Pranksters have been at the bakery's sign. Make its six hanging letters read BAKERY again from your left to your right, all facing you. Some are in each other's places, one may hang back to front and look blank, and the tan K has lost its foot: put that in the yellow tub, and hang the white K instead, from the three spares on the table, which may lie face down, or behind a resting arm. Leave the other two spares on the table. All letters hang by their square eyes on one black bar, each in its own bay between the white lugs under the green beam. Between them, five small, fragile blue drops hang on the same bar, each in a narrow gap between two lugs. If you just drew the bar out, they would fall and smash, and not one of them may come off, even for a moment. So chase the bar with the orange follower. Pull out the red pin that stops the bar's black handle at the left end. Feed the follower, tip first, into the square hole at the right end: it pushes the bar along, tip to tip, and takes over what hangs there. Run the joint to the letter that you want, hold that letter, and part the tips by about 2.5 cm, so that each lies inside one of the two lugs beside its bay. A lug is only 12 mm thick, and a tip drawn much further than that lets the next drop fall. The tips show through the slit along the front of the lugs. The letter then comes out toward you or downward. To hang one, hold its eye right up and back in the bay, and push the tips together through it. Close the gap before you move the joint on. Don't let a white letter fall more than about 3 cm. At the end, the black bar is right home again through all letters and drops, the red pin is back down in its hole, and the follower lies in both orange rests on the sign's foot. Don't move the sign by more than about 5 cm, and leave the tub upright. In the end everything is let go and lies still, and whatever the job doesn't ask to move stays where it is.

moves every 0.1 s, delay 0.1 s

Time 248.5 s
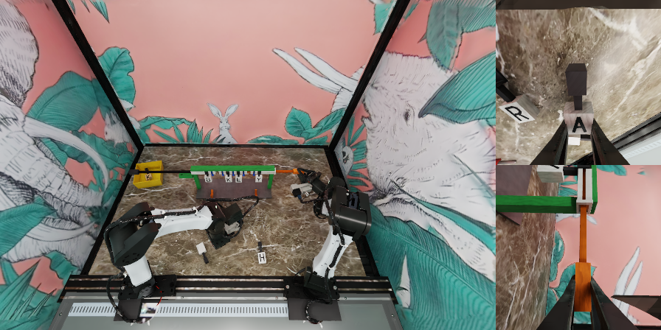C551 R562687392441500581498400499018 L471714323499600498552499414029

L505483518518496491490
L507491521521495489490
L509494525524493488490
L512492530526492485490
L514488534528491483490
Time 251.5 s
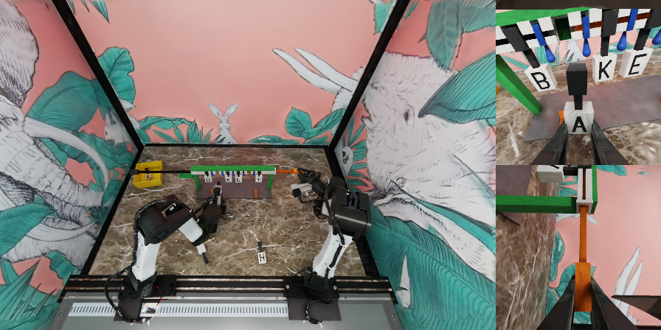C551 R562687392441500581498400499018 L464707373508522597598514489029

L499482514507496494490
L500482512507497494490
L499485511506497495490
L498487512506497495490
L498486511506497495490
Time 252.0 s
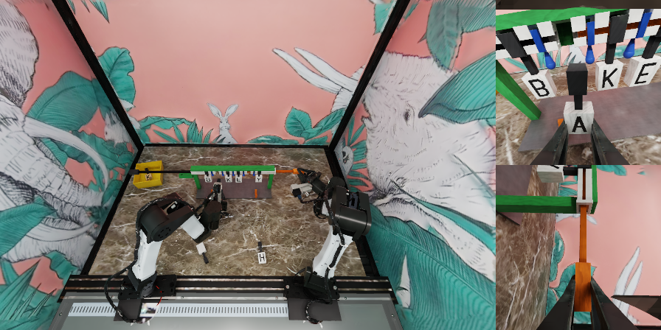C551 R562687392441500581498400499018 L464706377506520598599513492029

L499486508506497495490
L499485506506498495490
L499485505506498495490
L500485505506499495490
L499485505506498495490
L499485505506498495490
L499484505506498495490
L500484505506499495490
L500484505506499495490
L500484505506499495490
L500484505506499495490
L500484505506499495490
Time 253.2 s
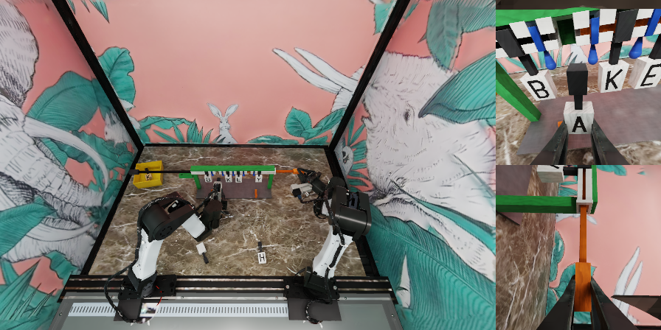C551 R562687392441500581498400499018 L464706378505519598599512493029

L500485504505499496490
L500488503504499497490
L500492502503499498490
L500493501502499498490
L500494501
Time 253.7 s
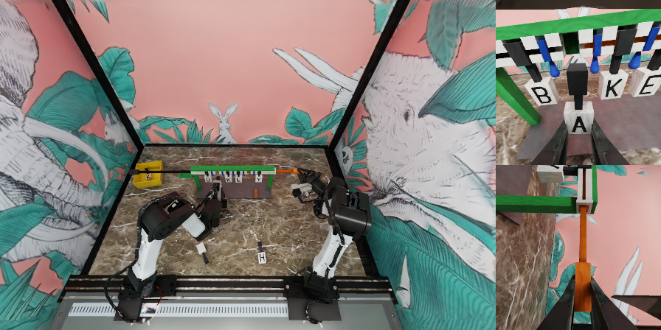C551 R562687392441500581498400499018 L464704379504516599599510494029

L500495501
L500495501
L500495501
L500495501
L500496500
L500496500
L500496500
L500497500
L500497500
L499496503
L498496506502499499490
L498496506
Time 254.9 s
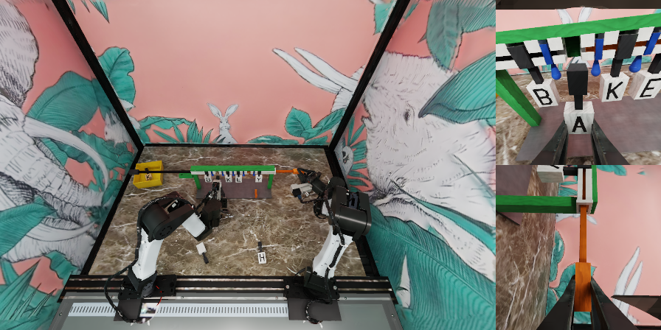C551 R562687392441500581498400499018 L463703380503515599599509495029

L500497506502499499490
L500500506
L500502506500499500490
L500503506
L500504507500499500490
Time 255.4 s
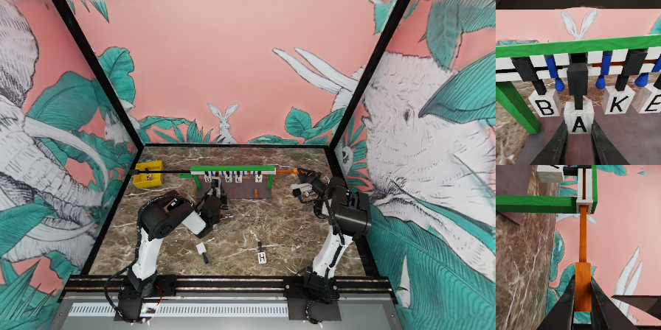C551 R562687392441500581498400499018 L463701382502512599600506497029

L500505506
L499506506
L500504506500499500490
L500504506
L500503506
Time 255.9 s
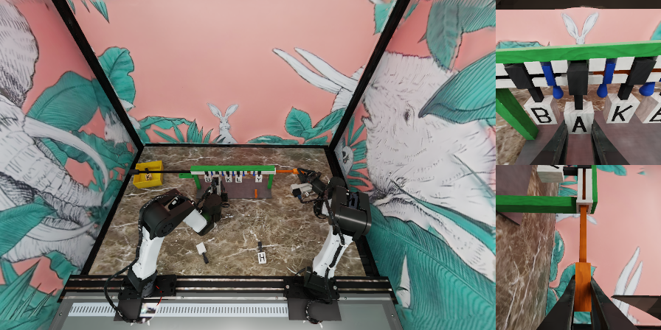C551 R562687392441500581498400499018 L463700385501510599600505499029

L500502506500499500490
L500502505
L500502504
L500502503500500500490
L500501502
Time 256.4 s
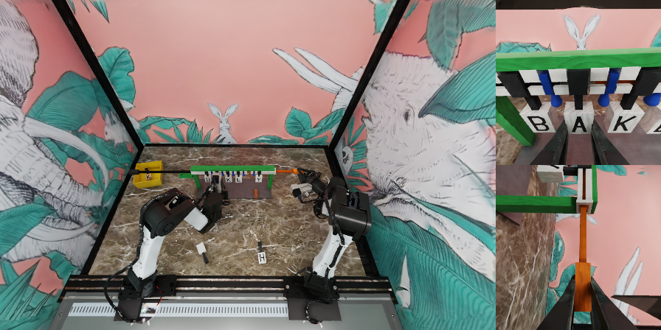C551 R562687392441500581498400499018 L464699387500509600600504500029

L500502502
L500502502
L500502502
L500502502
L500502501
L500502501
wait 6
R493500500
R487500501
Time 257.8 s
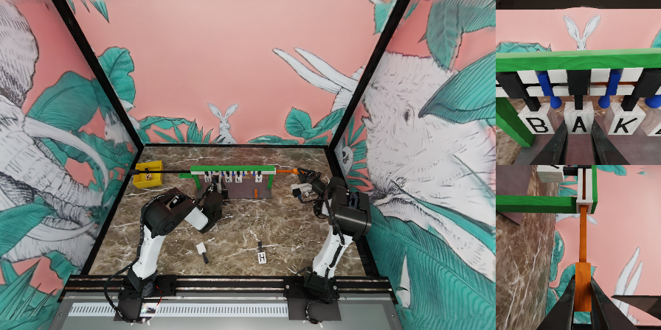C551 R562687392441500581498400499018 L464699387500509600600504500029

R486500501
R485500501
R484500500
R485500500
R485500500
R486500500
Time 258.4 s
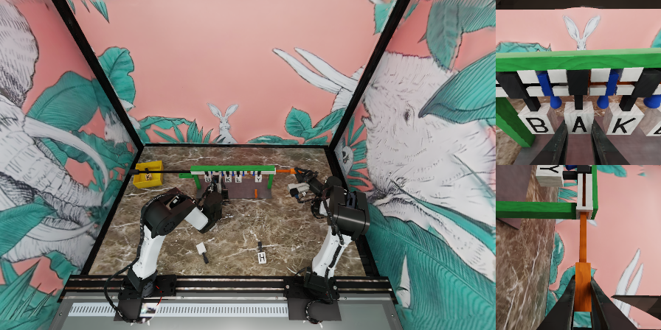C551 R558687393441500581498400499018 L464699387500509600600504500029

R485500500
R484500500
R486500500
R489500500
R492500500
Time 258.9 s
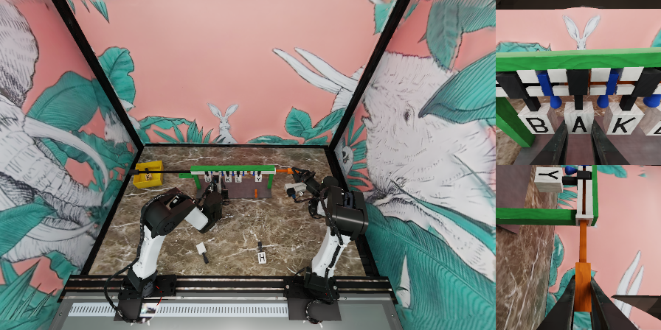C551 R555687393441500581498400499018 L464699387500509600600504500029

R492500500
R492500500
R492500500
R492500500
R492500500
R494500500
R497500500
hold
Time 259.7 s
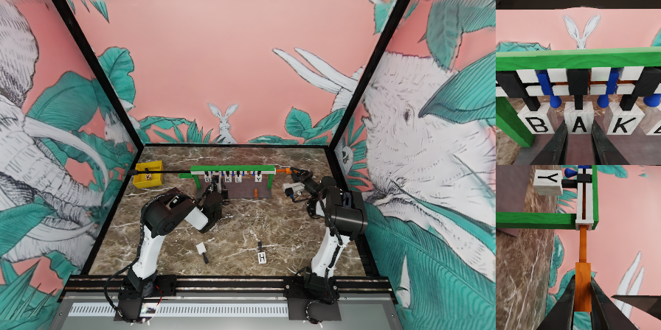C551 R554687393441500581498400499018 L464699387500509600600504500029

hold
hold
R499500499500500500520 L500500500500500500514
R499500499500500500520 L500500500500500500513
R501500499500500501512 L500500500500500500512
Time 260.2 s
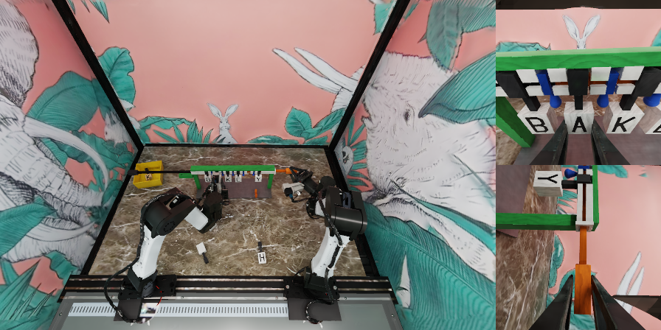C551 R552687393441500581498400499037 L463700387500509600600504500041

R505500500
R506499500 L502499499
R506499500 L502499499
R506499500 L502499499
R506499500 L502498499
R506499500 L502498490500502500500
R505499499 L503498480499504501500
R509500492 L498497467497506502540
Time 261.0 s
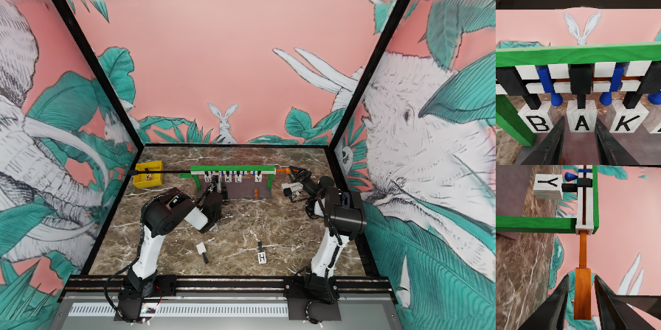C551 R552686393441500581498400498037 L462702386499512599600506500041

R514501485 L497488459498507501540
R513500486 L499479471501506498531
R516496486 L489477482501503494511
R519493485 L476481489500501493506
R523495483 L467483488499500492500
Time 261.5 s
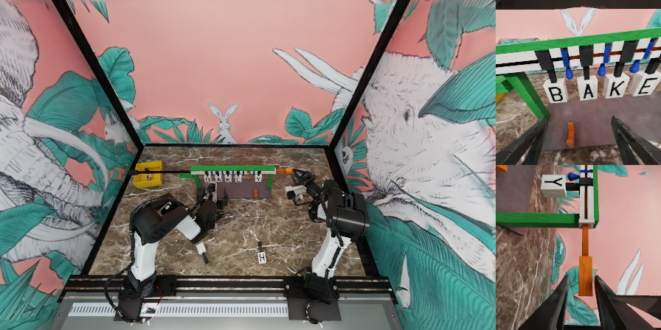C551 R557688389442500582498400499037 L459701375504516599599509494090

R530497487 L462481491500499491500
R534497493500497500500 L463482492499500490500
R538498497500496500500 L463483492499501490500
R529499500499496500500 L475486494499502491500
R528506500497495502500 L476488494499502491500
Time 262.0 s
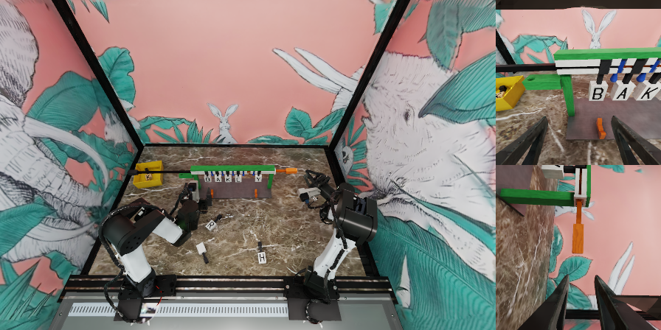C551 R573683387444497583496400494037 L439695372500518598600500500090

R529513500495495503500 L474490494499502491500
R538514501494496503500 L464489492498501491500
R531512500495497503500 L473489494499501492500
R526510499495496503500 L476490494499503492500
R523512499494496504500 L475493494499503491500
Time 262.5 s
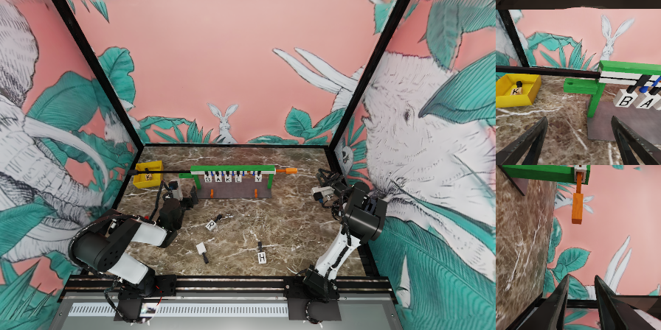C551 R585683387443497582495400493037 L426692370499520598600492502090

R527512501494496504500 L466493492498502491500
R524512500494498504500 L476492493499502492500
R520513499494497505500 L480491494499504491500
R516514499493497505500 L477493494499504491500
R519513500494497505500 L468492493499503490500
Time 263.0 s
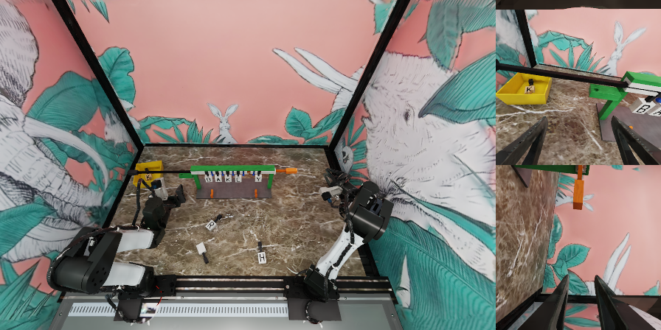C551 R593683388442498581495400493037 L412689369497522598599485506090

R516512500494498504500 L478493493499503492500
R513512499494498504500 L482493494499505491500
R509513499494498505500 L480493495500505490500
R509512500495499504500 L470488496501504489500
R509512500495499504500 L480485498502504491500
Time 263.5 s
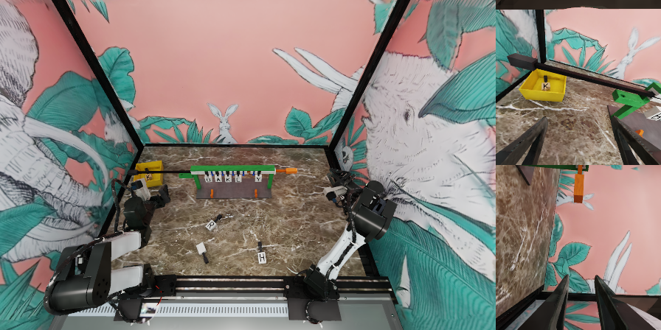C551 R597684388441498581496400495037 L394689366495526596596474513090

R508511499496499504500 L483480502504505491500
R506511500496499504500 L480477504505505491500
R505512500495499504500 L470476504505503490500
R505510500496499503500 L478480504505504492500
R505509500496499503500 L481483506504505491500
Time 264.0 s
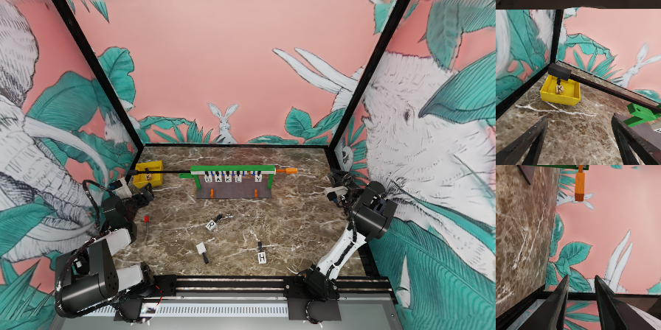C551 R597684388441498581496400495037 L382686366494525597592464515090

R505509500496499503500 L479483508504505491500
R505509499496499503500 L473480509505503491500
R505509499496499503500 L480481519505503493500
R505510500496500503500 L491485524504504495500
R505509500496500503500 L497488527504504497500
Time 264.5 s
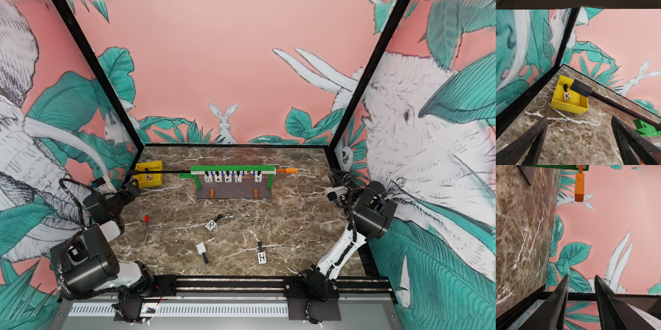C551 R597684388440498580496400495037 L369684369495525597588455516090

R505510500496500503500 L499487521504504498500
R505509500496500503500 L502486519505503500500
R505509500496500503500 L502484518506503501500
R505509500496500503500 L503484517506503501500
R505509500496500503500 L502483516506502502500
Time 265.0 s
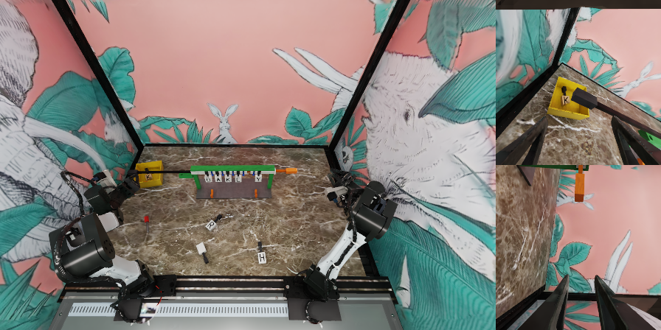C551 R597684388440498580497400495037 L368685376498526596586451515090

R505509500496500503500 L501482515506501502500
R505508500497500502500 L501482513506501503500
R504507500 L500483513506500502500
R501506499 L499483513506500502500
R500504499 L500483512506500502500
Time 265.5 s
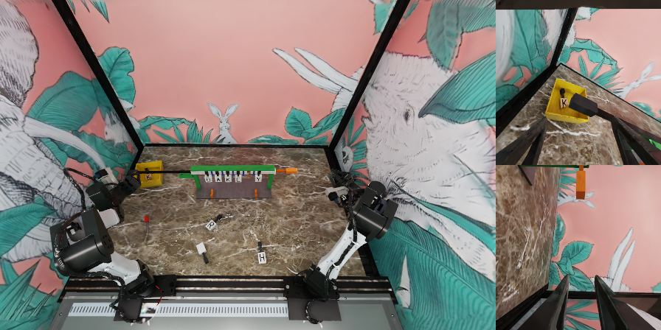C551 R599686388441499581498400498037 L368686379499526596586451514090

R500503500 L500482510506501503500
R500503500 L500482507506501503500
R500503500 L501483507506501503500
R500503500 L501483506505501503500
R500503500 L501483506505501503500
R500503499 L501483506505501503500
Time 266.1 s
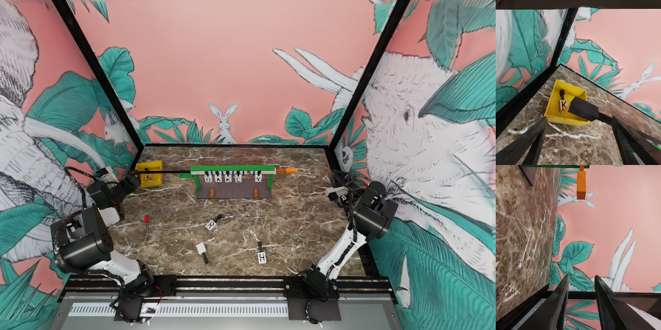C551 R599686388441500581499400498037 L368686380499526597586451514090

L501484505505501502500
L501484505505501502500
L502486504505501502500
L502487504504501502500
L502487504504501502500
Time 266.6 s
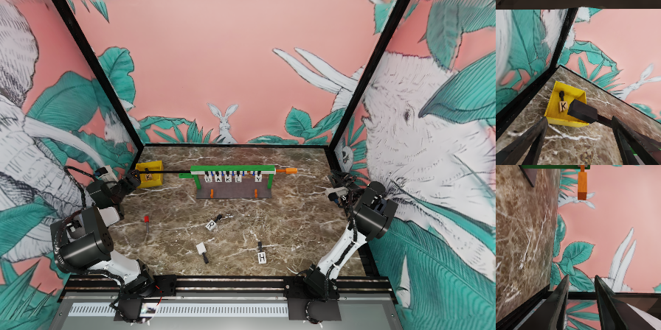C551 R599687388441500580499400499037 L367685381499525597586451514090

L502487504504501502500
L501487504504500502500
L501487503504500502500
L501487503504500502500
L501487503504501502500
L501487503504501502500
L501487503504501502500
L501488503504501502500
L501487503504501502500
L501488503504501502500
L502489503504501501500
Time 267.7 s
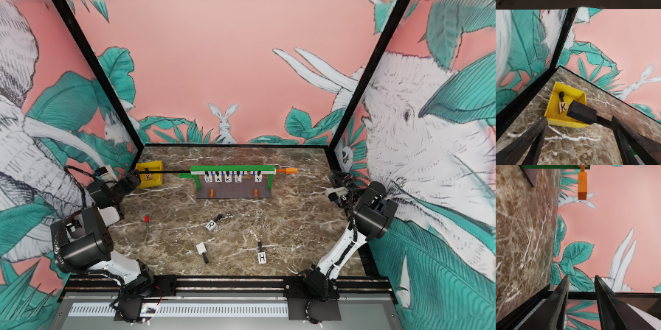C551 R599687388441500580499400499037 L367684381498525597586451514090

L502489503504501501500
L502490502504501501500
L502490502503501501500
L502491502503501501500
L502491502
L502491502503501501500
L502491502503501501500
L502491502
L502491502
L502491502
L502492502
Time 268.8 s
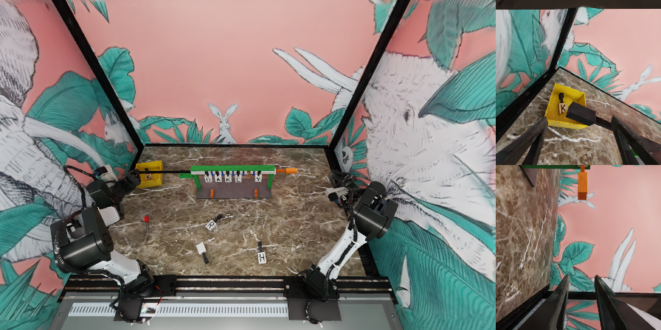C551 R599687388441500580499400498037 L367684381498524597587452513090

L502493502
L501494501
L501495501
L501496500
L501496500
L501497500
L501497500
L501497500
L501497500
L501497500
L501497500
L501497500
L501497500
L501497500
L501497500
L501498500
L501497500
L500498500
L500498500
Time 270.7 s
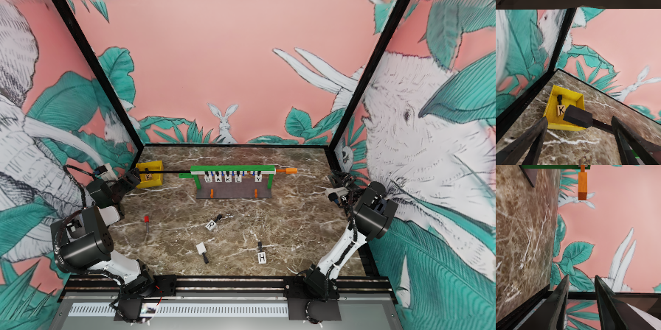C551 R599687388441500580499400499037 L368682382499522598587452512090

L500498500
L500498500
L500498500
L500498500
L501498502
L502498505
L502499506
L501501507
L500504507
L499506507
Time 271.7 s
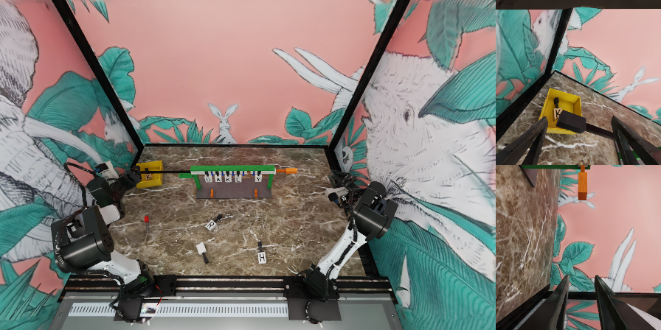C551 R599687388441500580499400499037 L369679384501519598588452509090

L499509508498497499500
L498511508497497499500
L497513507496497499500
L498513507496497499500
L499514507496497498500
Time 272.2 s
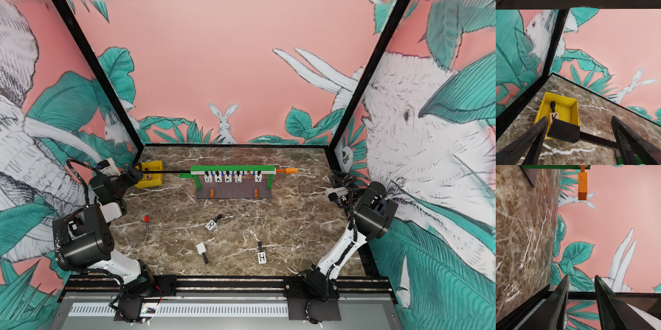C551 R599687388441500580499400499037 L371678387501518598588453508090

L500517506496497498500
L501517505496497498500
L503516505496498498500
L504515504496498498500
L507515504496499498500
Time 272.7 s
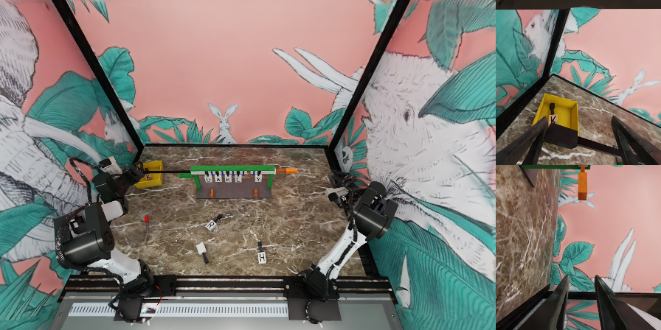C551 R599687388441500580499400499037 L371678389499518598588454510090

L509515503496500498500
L509515502496501498500
L511515501496501498500
L514515500496502498500
L515515500496502497500
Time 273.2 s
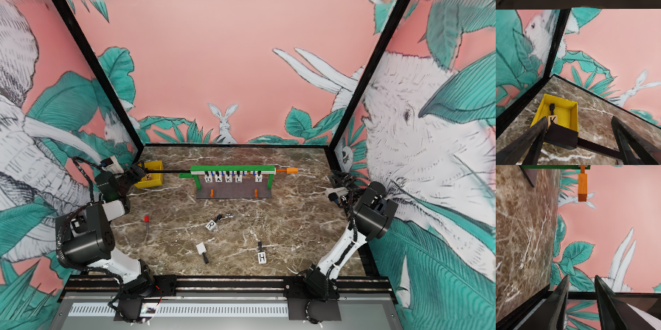C551 R599687388441500580499400499037 L372678389496518598588454512090

L518514499496504497500
L521514499496504497500
L523514499496505497500
L525514498496506497500
L528514498497507496500
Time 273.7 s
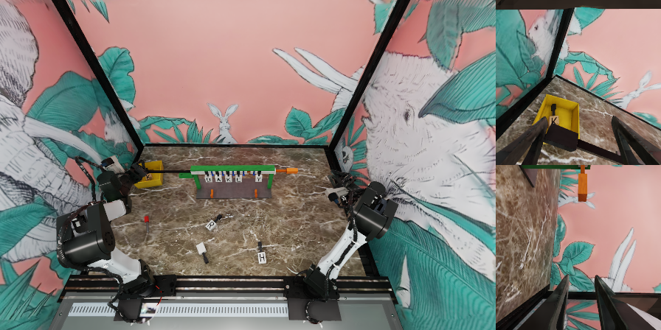C551 R599687388441500580499400499037 L372678390493519598588455515090

L530514498497508496500
L531514498497508496500
L532514497496509496500
L532514497496509496500
L531514497496509496500
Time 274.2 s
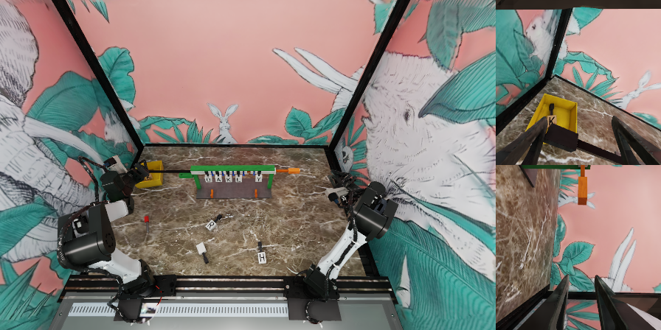C551 R599687388441500580499400499037 L375678390493518598588455515090

L529514497496508496500
L527514497496508496500
L527514496496508496500
L527514496496508497500
L527514496496508497500
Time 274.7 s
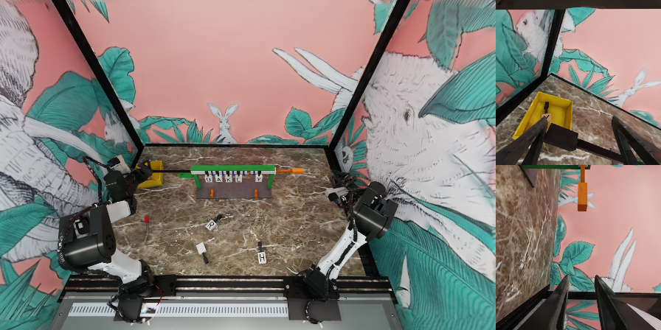C551 R599687388441500580499400499037 L379677390495518598588455513090

L526514495496509497500
L526514495496509497500
L524514495496509497500
L525515495496508497500
L524515495496508497500
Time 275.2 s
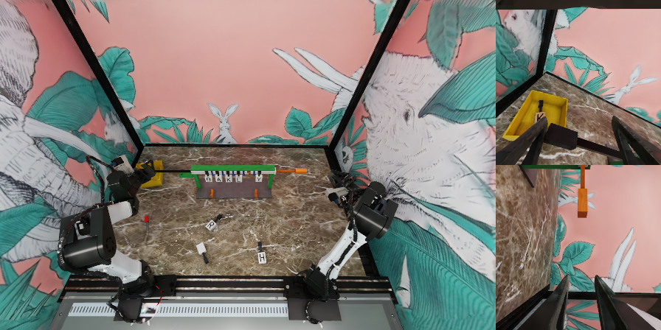C551 R599687388441500580499400499037 L382677390498518598589455510090

L524515495496508497500
L524515495496508497500
L525514495496508498500
L525514495495508498500
L525515495495509498500
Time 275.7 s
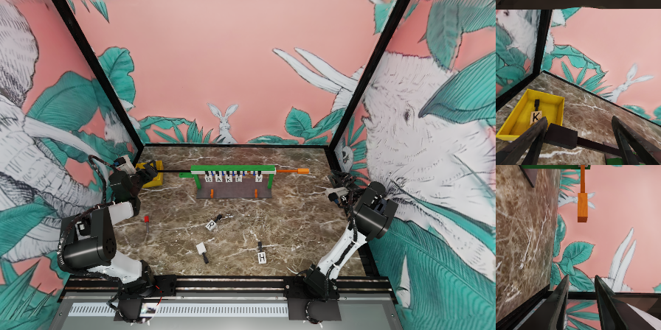C551 R599687388441500580499400499037 L385677390501518598589454507090

L524515494495508497500
L521516494495508497500
L523516494495508497500
L522516493495508498500
L520516493495507498500
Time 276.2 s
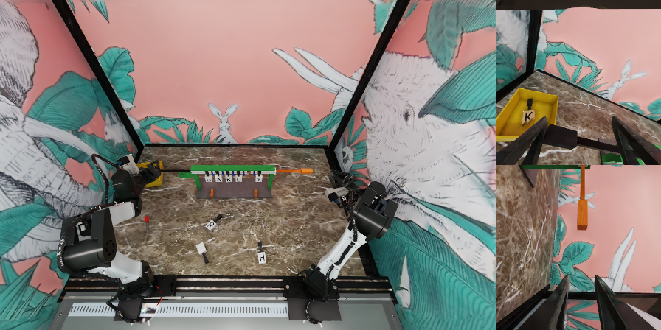C551 R599687388441500580499400499037 L389677390505518598589454504090

L521516493495507498500
L519516493495506498500
L518516493495506498500
L518516493495506498500
L518517493495506498500
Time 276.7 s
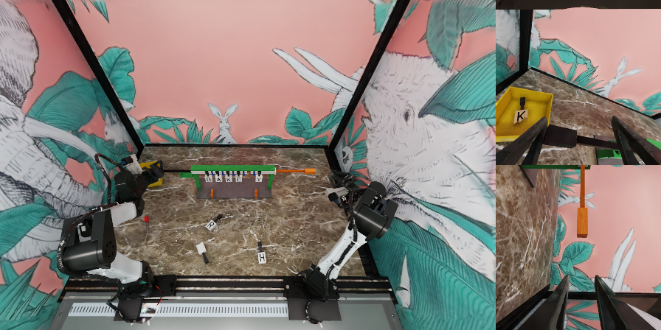C551 R599687388441500580499400499037 L393677390509518598589454500090

L517517493495505498500
L518517493495505498500
L518517493495505498500
L516516493495505499500
L515516493495505499500
